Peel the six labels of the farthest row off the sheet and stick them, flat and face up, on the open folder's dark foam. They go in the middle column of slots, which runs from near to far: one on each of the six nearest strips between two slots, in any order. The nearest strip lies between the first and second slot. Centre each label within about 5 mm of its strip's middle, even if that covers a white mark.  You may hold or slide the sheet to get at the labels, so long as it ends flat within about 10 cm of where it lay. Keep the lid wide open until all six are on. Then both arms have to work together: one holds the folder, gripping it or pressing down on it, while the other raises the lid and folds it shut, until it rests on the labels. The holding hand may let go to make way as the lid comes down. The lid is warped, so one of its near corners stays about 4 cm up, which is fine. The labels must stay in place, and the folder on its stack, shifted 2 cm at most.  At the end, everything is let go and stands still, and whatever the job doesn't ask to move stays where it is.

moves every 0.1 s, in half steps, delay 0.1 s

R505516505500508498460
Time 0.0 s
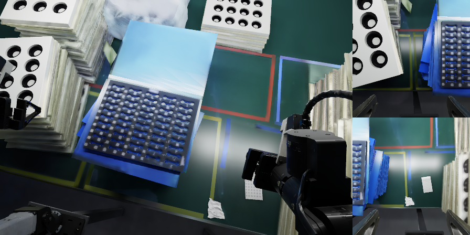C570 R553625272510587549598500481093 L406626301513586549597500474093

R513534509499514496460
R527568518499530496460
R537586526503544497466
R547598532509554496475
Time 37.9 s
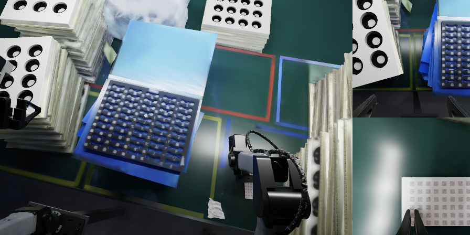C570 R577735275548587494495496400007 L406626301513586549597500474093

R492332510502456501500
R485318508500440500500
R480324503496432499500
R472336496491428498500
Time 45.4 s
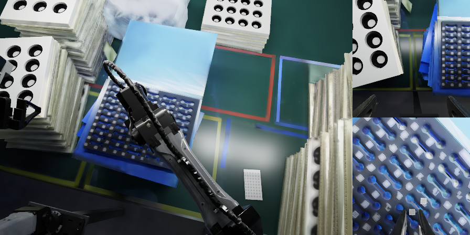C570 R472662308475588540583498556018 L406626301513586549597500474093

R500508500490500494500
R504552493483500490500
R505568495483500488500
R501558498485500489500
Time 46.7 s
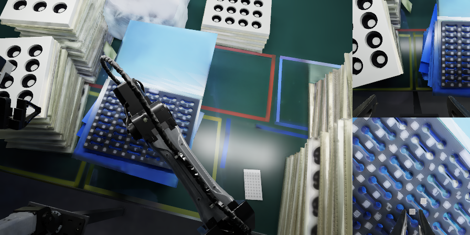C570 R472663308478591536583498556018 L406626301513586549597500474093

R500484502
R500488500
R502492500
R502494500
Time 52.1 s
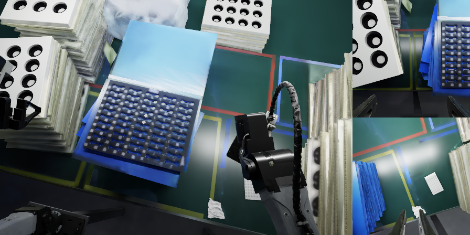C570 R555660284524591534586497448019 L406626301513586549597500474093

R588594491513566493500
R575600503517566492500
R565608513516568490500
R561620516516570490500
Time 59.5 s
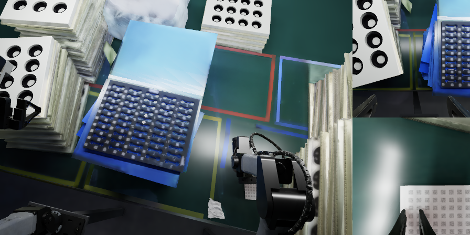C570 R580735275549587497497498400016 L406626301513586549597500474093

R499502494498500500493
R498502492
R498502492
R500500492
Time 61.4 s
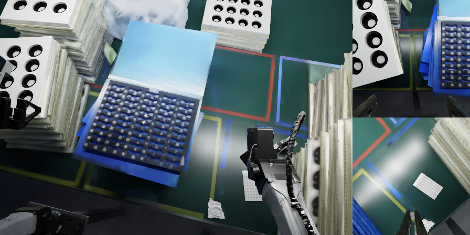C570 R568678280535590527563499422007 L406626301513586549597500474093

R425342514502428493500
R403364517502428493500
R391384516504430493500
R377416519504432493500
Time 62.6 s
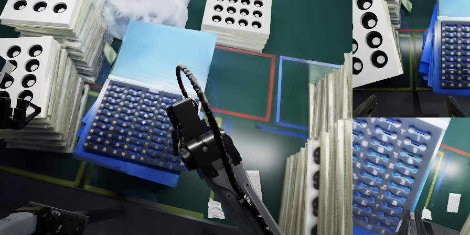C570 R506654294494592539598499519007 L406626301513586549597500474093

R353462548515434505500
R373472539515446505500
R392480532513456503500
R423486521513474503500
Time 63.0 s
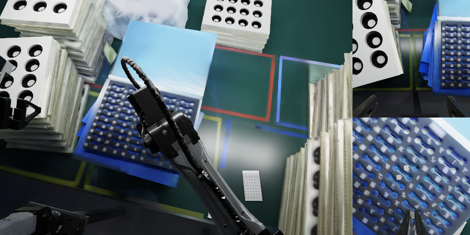C570 R482656300480591536588500548007 L406626301513586549597500474093

R439486521513486503500
R463484517513494503500
R472476521515498505500
R484470520515500505500
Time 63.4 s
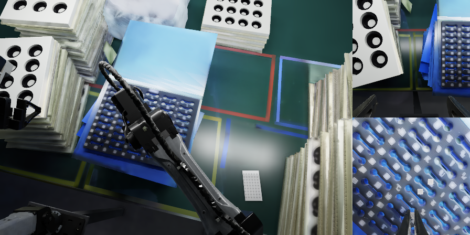C570 R473661301478592533583500555007 L406626301513586549597500474093

R487464522518500506500
R487462522518500506500
R489460521518500506500
R491462521518500506500
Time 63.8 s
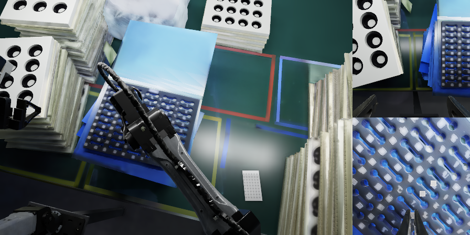C570 R472661301478592532583500556007 L406626301513586549597500474093

R491462521516500506500
R491462521516500506500
R492464516514500505500
R495468514514500505500
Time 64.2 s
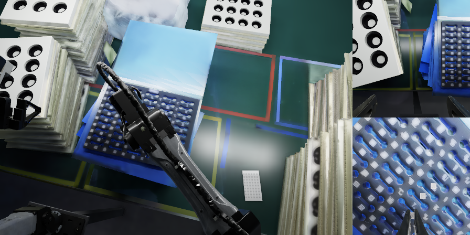C570 R471660302477591534583500556007 L406626301513586549597500474093

R498474509511502502500
R503482503506502501500
R504486501
R504486499
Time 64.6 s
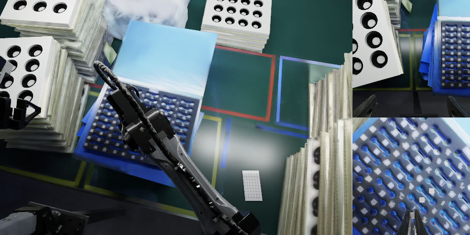C570 R470659303476589538583499556007 L406626301513586549597500474093

R504486499
R503488497
R503488497
R501490498
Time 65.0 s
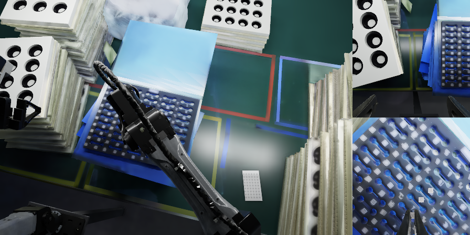C570 R471658303476589539583498556007 L406626301513586549597500474093

hold
R502504500
R502506500
R502506500
R502506500
R500506500
R502504500
R500504500
R500504500
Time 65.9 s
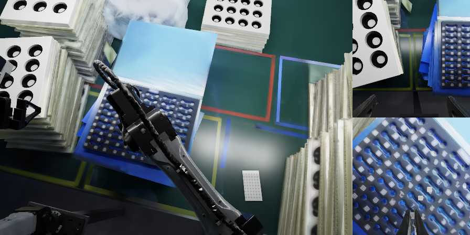C570 R471656303475589539583498556007 L406626301513586549597500474093

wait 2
R500510500
R500518500
R500530500
R500536500
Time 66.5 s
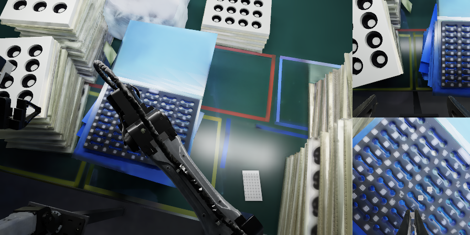C570 R471658303476589539583498556007 L406626301513586549597500474093

R500530500
R497518503
R497508503505500505500
R497502505505500505500
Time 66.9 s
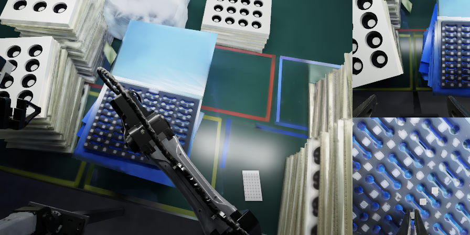C570 R471664302478590537583498556007 L406626301513586549597500474093

R497500503505500505500
R499502502
hold
hold
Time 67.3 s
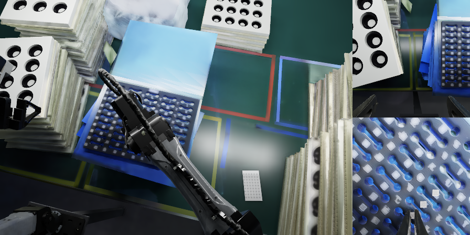C570 R471665303476589538583498556007 L406626301513586549597500474093

hold
hold
hold
hold
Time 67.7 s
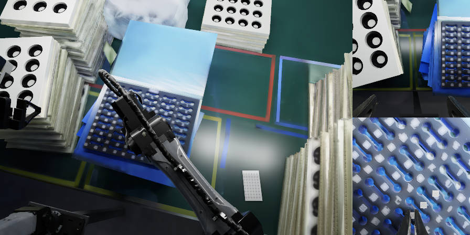C570 R471665303476589539583498556007 L406626301513586549597500474093

hold
hold
R500500498498500500512
R500500498498500500512
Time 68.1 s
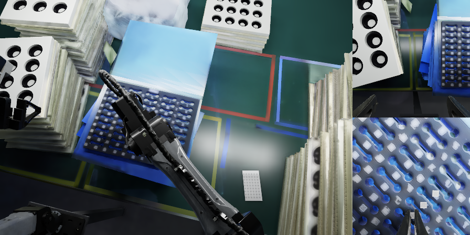C570 R471665303475589539583498556009 L406626301513586549597500474093

R501488496500500502508
R501474496503500503500
R501470498500500500500
R500470500495500497500
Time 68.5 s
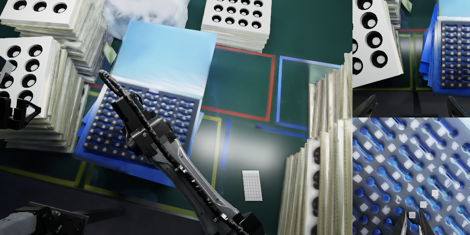C570 R471664303475588539583498556018 L406626301513586549597500474093

R499478502495500497500
R497502503493500496500
R501540496487500491500
R501550498486500491500
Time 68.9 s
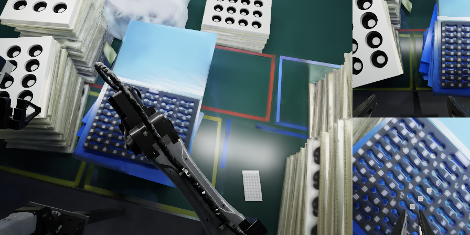C570 R471656303474587541583499556018 L406626301513586549597500474093

R498542500490500492500
R497532503493500496500
R495526505495500497500
R495524505
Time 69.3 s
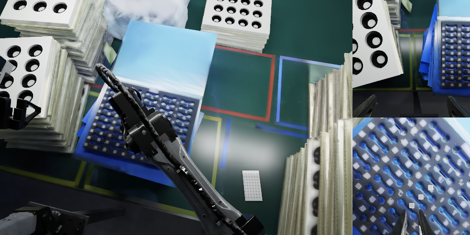C570 R472659302476589538583498556018 L406626301513586549597500474093

R493524506
R493526506
R495522505
R497514503
hold
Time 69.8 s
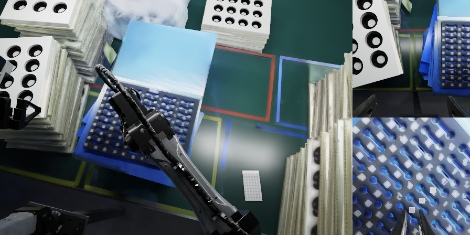C570 R471662303477590537583498556018 L406626301513586549597500474093

R499494502
R500496500
hold
hold
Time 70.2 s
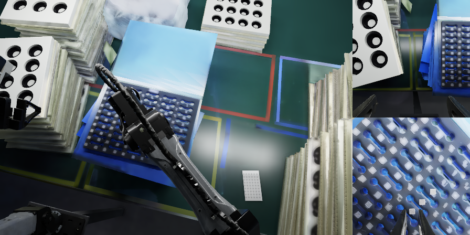C570 R471662303477590537583498556018 L406626301513586549597500474093

hold
R500506498498500499481
R501508498498500499481
R500512500498500499495
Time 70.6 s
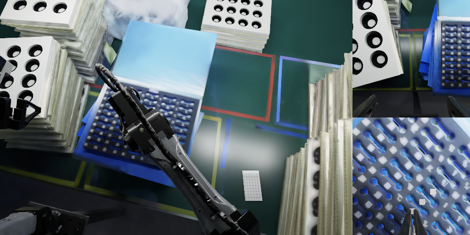C570 R471662303477590537583498556002 L406626301513586549597500474093

R500516502
R499520502495500497500
R498524500495500497500
R500526500495500495500
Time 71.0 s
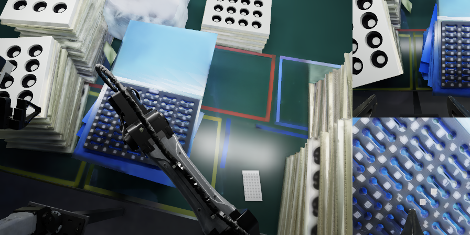C570 R471663303478591536583498556000 L406626301513586549597500474093

R501522498
R503514497
R503514497
R503514497
R503514497
R503514497
R503514497
R503512497
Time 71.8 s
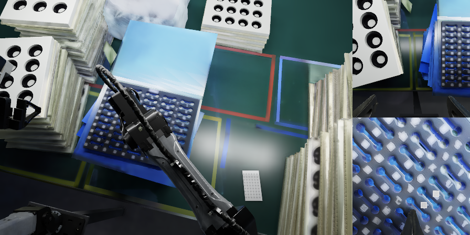C570 R471665303478591535583498556000 L406626301513586549597500474093

R503512497
R502500500500500500500
R502490500
R502478500503500503500
R501466498505500505500
R503452495508500506500
R503440495510500508500
R517430492510506508520
R528422489510512506520
R564420483510524506514
R593426478509536504500
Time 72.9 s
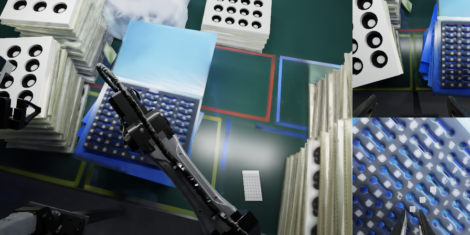C570 R472661302477590536584499554019 L406626301513586549597500474093

R634440474509552502500
R653444480511562502500
R662452480513566501500
R662458482515568501500
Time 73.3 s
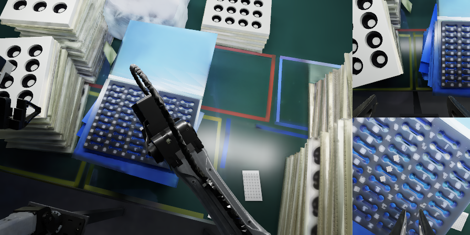C570 R492657296488591539595499533019 L406626301513586549597500474093

R660464480515568501500
R659466478515568501500
R661466478515568501500
R661468476514568499500
